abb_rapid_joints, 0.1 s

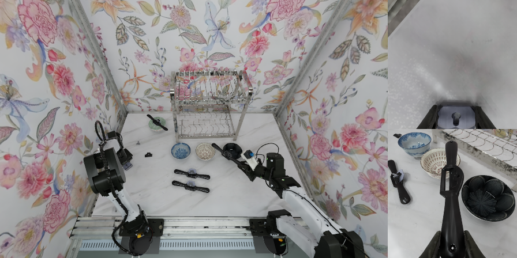R joints 8 54 25 -11 -31 -24, 264 -183 122, 59 59 -55, 72 -69 2, 26. L joints 25 109 70 -45 -4 -24, 321 465 16, 8 11 -99, 76 -65 -1, 43. Camera -113 69 887, 62 -1 -78, 0 -100 1
T_ROB_R: MoveAbsJ [7.6,54.2,25.4,-10.8,-31.2,-24.3], vmax, fine, tool0;
T_ROB_R: g_MoveTo 25.7;
T_ROB_L: MoveAbsJ [24.8,108.6,69.5,-44.7,-3.7,-24.5], vmax, fine, tool0;
T_ROB_L: g_MoveTo 42.6;

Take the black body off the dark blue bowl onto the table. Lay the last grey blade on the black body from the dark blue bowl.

T_ROB_R: MoveAbsJ [12.2,50.1,24.5,-14.6,-33.1,-25.4], vmax, fine, tool0;
T_ROB_R: g_MoveTo 12.8;
T_ROB_L: MoveAbsJ [24.3,104.3,70.6,-46.2,-4.1,-24.5], vmax, fine, tool0;
T_ROB_L: g_MoveTo 30.5;
